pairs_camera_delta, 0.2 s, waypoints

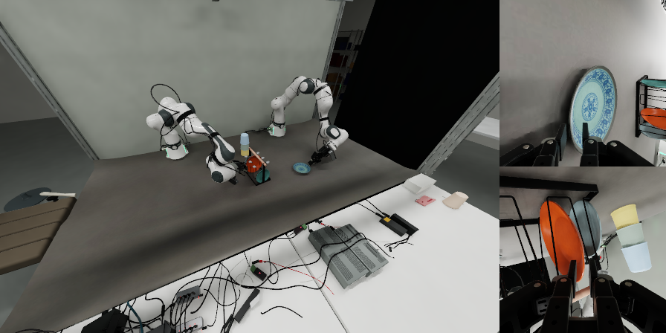R -40 -19 1157, 38 -21 90, -82 -52 22, 17. L 497 -28 1304, -73 66 15, -56 -47 -68, 23. Camera 828, 0 -78 -62

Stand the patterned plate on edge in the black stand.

R: position x=-42 y=+7 z=-59 rotation rx=+0.1 ry=-0.1 rz=-0.1 grip=+1 | L: position x=-11 y=+16 z=+1 rotation rx=-0.4 ry=+0.3 rz=-0.8 grip=+1
